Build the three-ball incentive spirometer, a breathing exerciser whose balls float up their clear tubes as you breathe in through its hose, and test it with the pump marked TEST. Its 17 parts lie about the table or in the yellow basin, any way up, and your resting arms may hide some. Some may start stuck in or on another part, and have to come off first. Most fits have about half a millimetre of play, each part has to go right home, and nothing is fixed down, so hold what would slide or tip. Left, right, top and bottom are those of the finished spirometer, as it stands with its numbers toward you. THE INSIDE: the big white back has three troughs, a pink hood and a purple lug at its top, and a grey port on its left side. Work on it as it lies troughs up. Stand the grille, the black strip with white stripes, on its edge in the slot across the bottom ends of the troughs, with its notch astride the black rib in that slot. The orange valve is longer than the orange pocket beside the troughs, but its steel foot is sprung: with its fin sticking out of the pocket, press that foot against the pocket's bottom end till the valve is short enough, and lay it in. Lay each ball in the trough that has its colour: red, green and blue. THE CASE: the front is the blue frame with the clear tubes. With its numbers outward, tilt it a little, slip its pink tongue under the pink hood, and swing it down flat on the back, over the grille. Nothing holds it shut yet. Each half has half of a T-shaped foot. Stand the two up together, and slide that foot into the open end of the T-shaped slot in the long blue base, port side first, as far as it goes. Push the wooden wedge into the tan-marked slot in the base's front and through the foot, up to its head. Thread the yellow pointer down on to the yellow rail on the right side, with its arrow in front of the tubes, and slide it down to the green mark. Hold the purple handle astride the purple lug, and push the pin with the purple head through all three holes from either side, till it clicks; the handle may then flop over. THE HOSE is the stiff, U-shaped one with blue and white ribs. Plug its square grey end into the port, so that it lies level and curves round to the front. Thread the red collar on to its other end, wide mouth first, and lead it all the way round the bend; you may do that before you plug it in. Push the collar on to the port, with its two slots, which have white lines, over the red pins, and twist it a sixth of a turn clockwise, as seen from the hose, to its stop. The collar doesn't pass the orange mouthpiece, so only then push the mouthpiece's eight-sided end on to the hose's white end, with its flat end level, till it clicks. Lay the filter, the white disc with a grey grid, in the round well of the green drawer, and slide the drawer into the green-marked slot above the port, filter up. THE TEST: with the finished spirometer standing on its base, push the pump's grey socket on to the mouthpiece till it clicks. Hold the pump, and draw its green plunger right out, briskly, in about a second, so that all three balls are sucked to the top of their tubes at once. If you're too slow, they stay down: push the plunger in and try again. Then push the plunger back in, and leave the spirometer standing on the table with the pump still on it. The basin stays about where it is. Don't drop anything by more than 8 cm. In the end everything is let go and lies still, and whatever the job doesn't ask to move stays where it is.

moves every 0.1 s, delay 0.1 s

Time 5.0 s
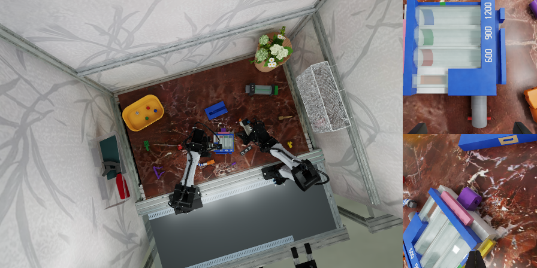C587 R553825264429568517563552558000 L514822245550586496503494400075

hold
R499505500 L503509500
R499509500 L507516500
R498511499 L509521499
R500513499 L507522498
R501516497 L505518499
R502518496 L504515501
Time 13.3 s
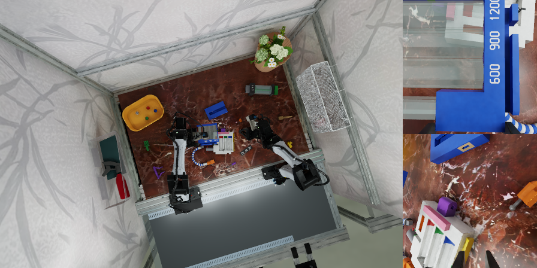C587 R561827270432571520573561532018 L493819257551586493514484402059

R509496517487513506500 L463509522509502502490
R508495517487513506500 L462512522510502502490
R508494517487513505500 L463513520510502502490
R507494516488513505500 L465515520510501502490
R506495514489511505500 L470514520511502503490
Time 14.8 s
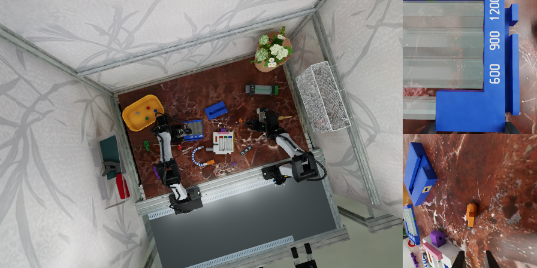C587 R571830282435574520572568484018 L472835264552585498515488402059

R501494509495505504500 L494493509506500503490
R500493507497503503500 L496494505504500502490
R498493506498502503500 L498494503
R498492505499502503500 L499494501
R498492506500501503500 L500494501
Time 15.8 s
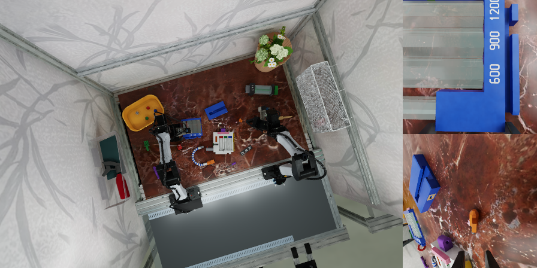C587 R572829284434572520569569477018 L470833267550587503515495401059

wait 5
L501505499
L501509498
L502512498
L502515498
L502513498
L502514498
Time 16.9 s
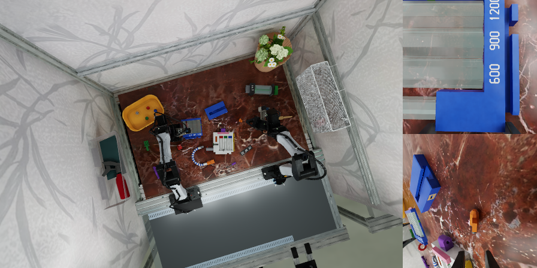C587 R572829284434572520568569477018 L470834267550587503515495401059

L502516497498501500490
L502518496
L502516497
L503516496497501500490
L503515495497500500490
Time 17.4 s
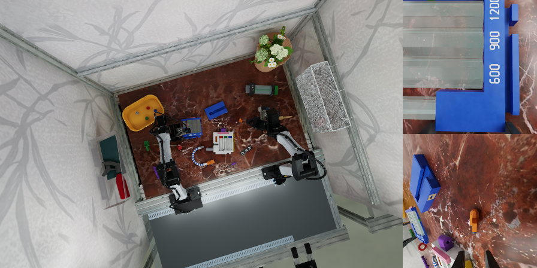C587 R572829284434572520568569477018 L470835267549587504515497401059

L503515495496500499490
L503515495496500499490
L503513496496501499490
L503512496497500499490
L502509497
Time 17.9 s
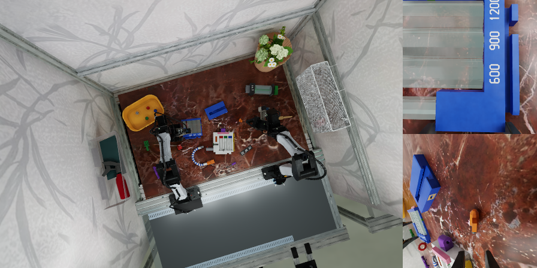C587 R572829284434572520568569477018 L470837266549587503515495401059

L501504499
L501502499
L501502499
L501501499
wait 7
R493507502
R487512504
R484514504
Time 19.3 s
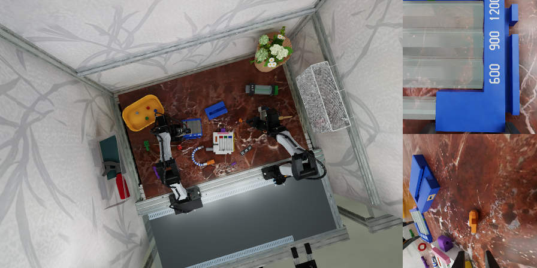C587 R572830285434572520569569477018 L470839266550587503514495401059

R483511505
R485507507
R487506507501502501500
R489505507
R490501506
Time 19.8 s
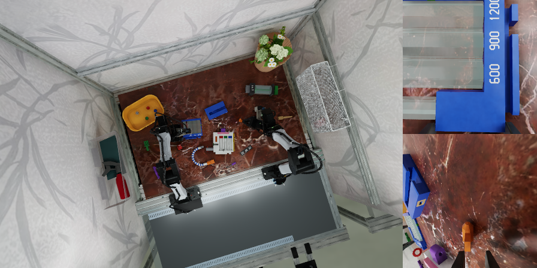C587 R568836286434573518569568476018 L470839266550587503515495401059

R490500506
R490501505
R489503504
R490503504
R492501504
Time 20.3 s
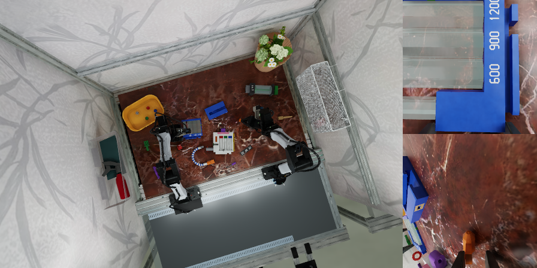C587 R566838287434573519569568475018 L470839266550587503515495401059

R494498504
R495497503
R495498502
R495498501
R496498501
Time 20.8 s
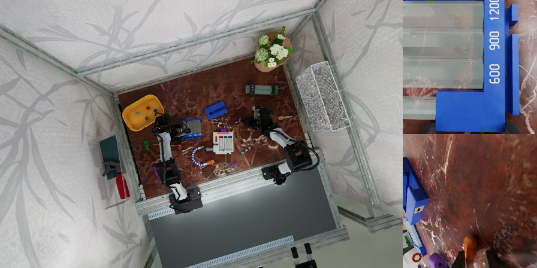C587 R565838287434573520568569476018 L470839266550587503515495401059

R497499501
hold
hold
hold
R500500499500500500487
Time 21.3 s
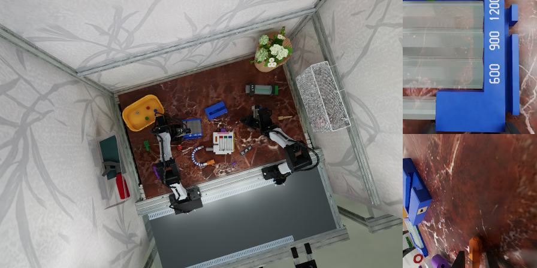C587 R564838288434572520568569476018 L470839266550587503515495401059

R500500499500500500487
R500500499500500500495
hold
hold
hold
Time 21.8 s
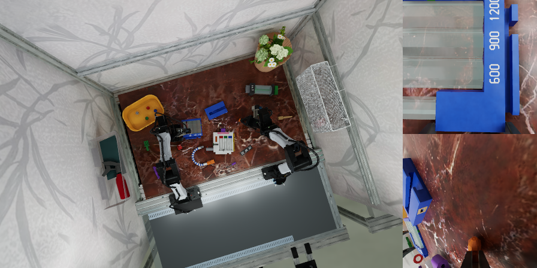C587 R564838288434572521568569476005 L470839266550587503515495401059

R501500499500500500506
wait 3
R501488499 L499501499499500500514
R501476499 L499501499499500501512
R496464500500499498500 L499500499500500501509
R489453504502499498500 L499496505503501501500
R477457506502498495500 L494488505503501501500
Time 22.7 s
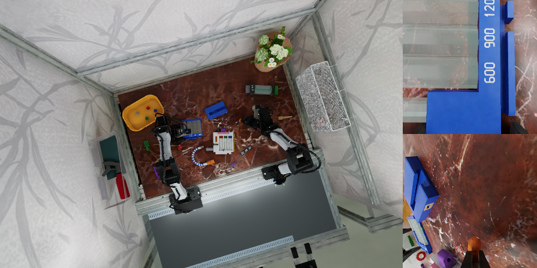C587 R563832288434573520569569476005 L470840265550586500515491402070

R471468503501499491500 L489481504503501501500
R469479502499499488500 L486474503503501501500
R469485500499500485500 L487470495505501502460
R471490500499501483500 L489468486507501503460
R473495497499501482500 L493466479508502503460
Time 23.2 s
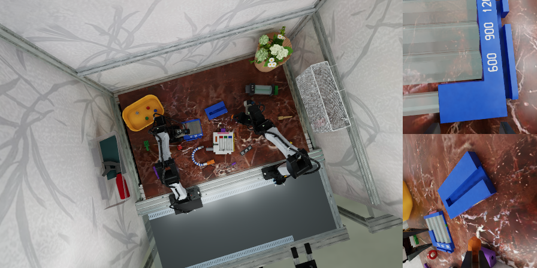C587 R547817291439576522575565486005 L468838262550586498516488402041

R476498493499501480500 L497466474510503504469
R478499492500502479500 L499469472512503505478
R481500491501502479500 L501474469512502506500
R485502488502501479500 L503476472514503507500
R489505486502501478500 L505477476515503508500
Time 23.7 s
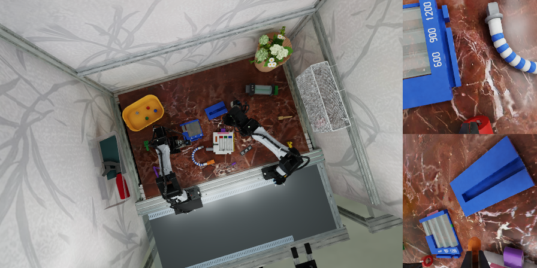C587 R531812288453585523586550492005 L470830245548588499516490402000

R491506485502501478500 L506479478516503508500
R493509482502501478500 L508480478516503508500
R496511479503501478500 L510480478516502509500
R500512479503501478500 L512481479516502509500
R503514476504501478500 L516482479516502509500
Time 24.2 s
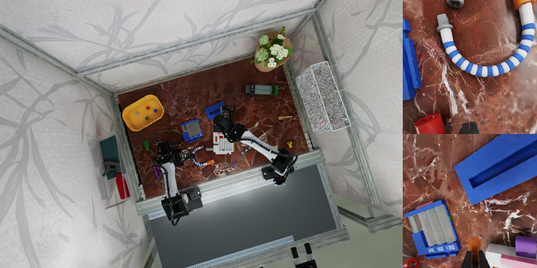C587 R522813280470592526595532498005 L475824229541591507515501401000

R506515474504501478500 L518484480517501510500
R508516473504501478500 L520485481516500510500
R512520471505500479500 L523486485517499510500
R517523471505501481500 L527487490517498510500
R521524472505501482500 L528489493517497510500
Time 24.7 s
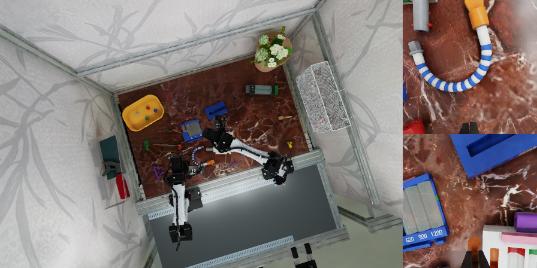C587 R518818267488595529599512503005 L485820216532593518508516402000

R521527480503502485500 L531491502518495510500
R519527489503503488500 L532493511519493510500
R517527496502503491500 L533493518520491509500
R514520500502503493500 L534493529521489507500
R510513501502502494500 L536493538522488505500
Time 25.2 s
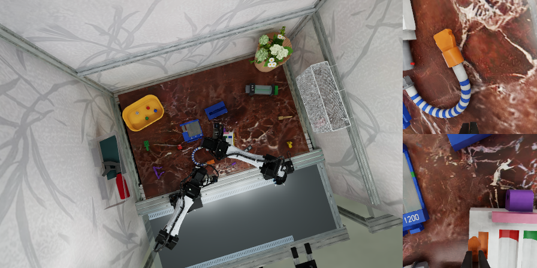C587 R521826259497595531600501504005 L500822209518595526496527404000

R508507502502502495500 L538493542522489502500
R508506502502502495500 L540491548523491500500
R509506502502502495500 L544485553524493497500
R509506502502501495500 L546481555523494494500
R508505501501501495500 L540479547520496492500
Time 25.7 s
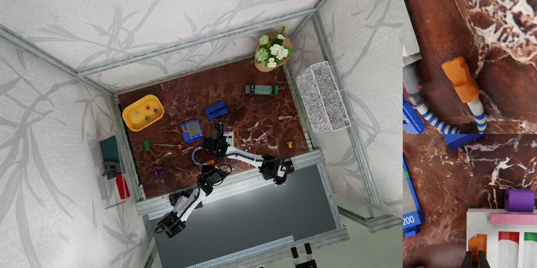C587 R522827259498595532600501503005 L510829216501593536495536407000

R508504500500501496500 L534479542518497492500
R506503499500500497500 L530480538516498492500
R504501499 L530482537514499493500
R502501499 L528482534513500493500
R502500499 L526481531512500493500
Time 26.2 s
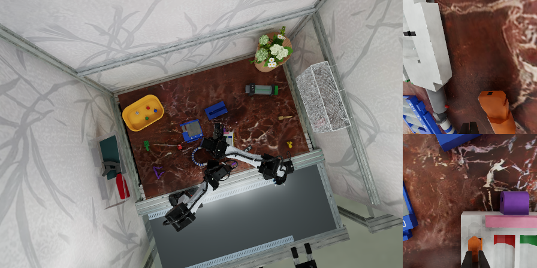C587 R523828260501594534600498502005 L516830224498590544497544410000

L524481529512500493500
L523481528511500493500
L522482527511501494500
R499498500 L521482527511501494500
R499498500 L521482526511501494500
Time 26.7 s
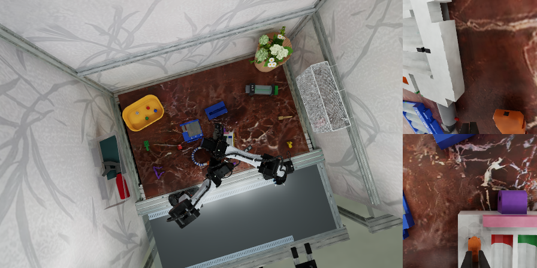C587 R524829260502594533600497502005 L519831228498589546497546411000

R499498500 L519481523511501494500
R499498501 L518479521510501494500
R499498500 L517479520510501493500
R499498500 L517479520509501493500
R499498500 L516480519509501494500
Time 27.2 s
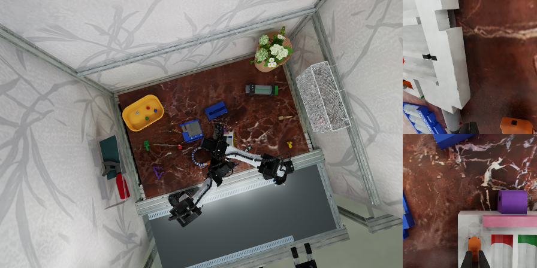C587 R524829260502594533600497502005 L521831230498588547497547412000

R499498500 L516480518509501494500
R499498500 L514483516508500494500
R499498500 L509488511506500496500
L504493506504500498500
R499498500 L502495503
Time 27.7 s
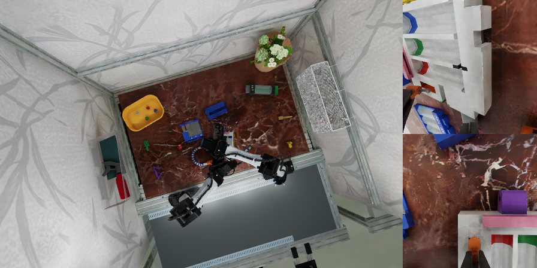C587 R524829260502594533600497503005 L524827234502585553498553415000

L501497501
L501497500
R499498500 L500498500
L500498500
hold
hold
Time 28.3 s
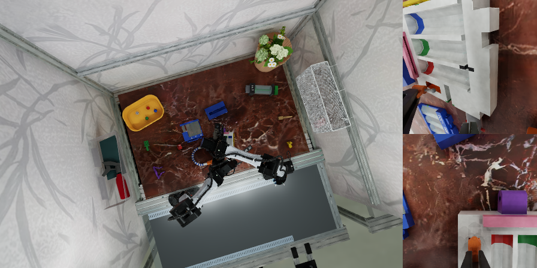C587 R524829260502594533600497503005 L524826234503584554498555416000

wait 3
L501506499
L502510498499500499500
L502512499
L500516498
L499520496
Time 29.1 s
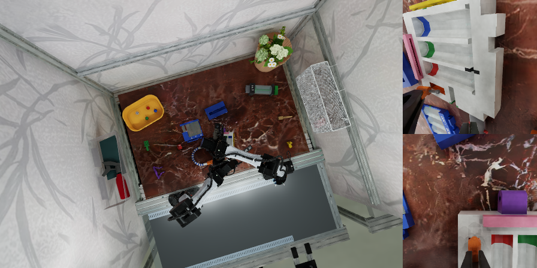C587 R524829260502594533600497503005 L526826235504583556500556417000

L497523495497500501500
L496522494497500502500
L497521494497500501500
L497521495497500501500
L496520494497500502500
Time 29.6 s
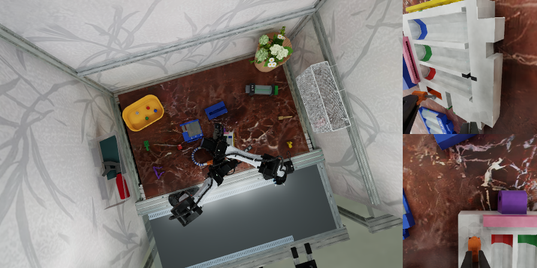C587 R524829260502594533600497503005 L526828236505582557500557418000

L496518494497500502500
L496516494497500502500
L496515494497500502500
L495516493496500502500
L495516493496500502500
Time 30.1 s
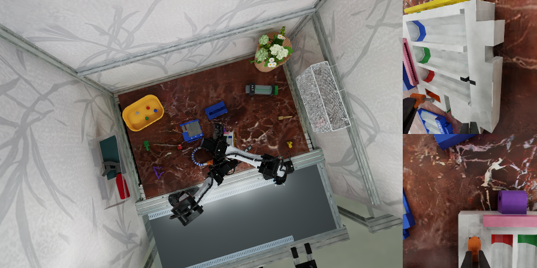C587 R524829260502594533600497503005 L526829236505582557500557418000

L496513493497500502500
L498508496
L500503498
L500503498
L500503497
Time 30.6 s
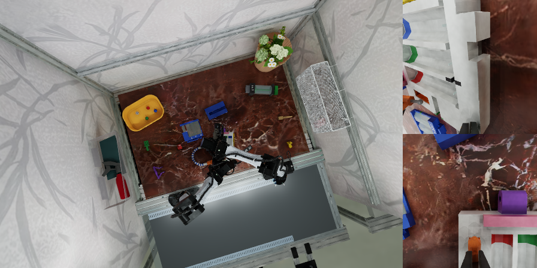C587 R524829260502594533600497503005 L525832235504583556499556417000

L499503498
L499503498
L499503498
L499503498
L499502498
L499502498
L499503498
R501502502499501501500 L499502498
R502504504498502501500 L499502498
R502504503498502501500 L499502498
R503504503 L499502498
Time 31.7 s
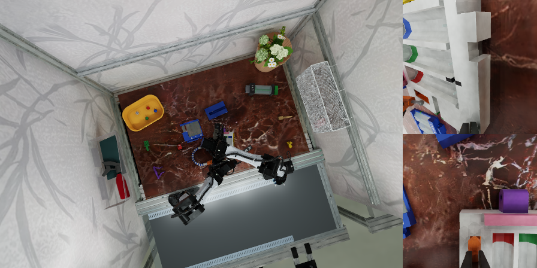C587 R523829259501595532600498503005 L525832235504583556500556417000

R503504502 L499502498
R503503503 L499502498
R503503503 L499502498
R503503503 L499502498
R503503503 L499502498
R503503503 L499502498
R503503502 L499502498
R503503501 L499502498
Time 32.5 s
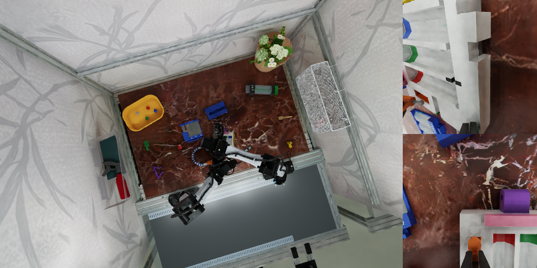C587 R523829260501595532600498502005 L525832235504583556500556417000

R502503499 L499502498
R501502499 L499502498
L499502498
L499502498
R500503499 L499502498
R500505499 L499502498
R500507499 L499502498
